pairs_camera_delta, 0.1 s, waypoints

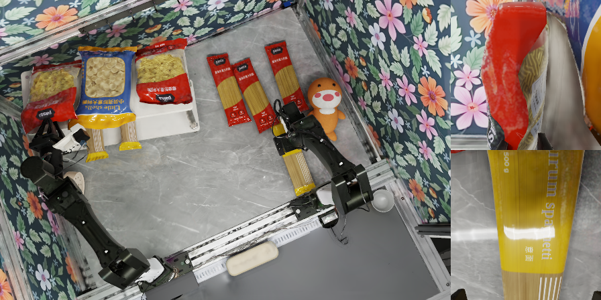R 241 -20 1474, -1 20 98, 94 -32 8, 93. L -499 -80 1164, -18 -92 35, 28 30 91, 23. Camera 1524, 0 -19 -98

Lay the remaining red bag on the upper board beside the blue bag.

R: position x=+0 y=+0 z=+0 rotation rx=+0.0 ry=+0.6 rz=+0.6 grip=+1 | L: position x=-7 y=+7 z=-7 rotation rx=+1.0 ry=-0.7 rz=-3.6 grip=-7
